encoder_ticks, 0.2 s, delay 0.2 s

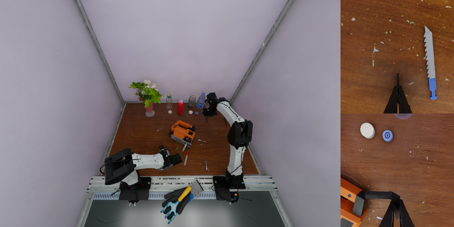R joints 11 122 111 -63 1 6, 473 -230 138, 28 2 -96, 7 -100 0, 8. L joints -69 84 38 -40 -20 -84, 132 124 23, 34 8 -94, 26 -97 1, 2. Camera -116 87 895, 63 -1 -78, -1 -100 1
2179,3434,3316,1328,2060,2114,8,1263,3007,2479,1588,1821,1097,2

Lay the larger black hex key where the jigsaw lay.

2135,3692,3568,1218,2048,2111,4,1260,3013,2472,1590,1821,1089,0
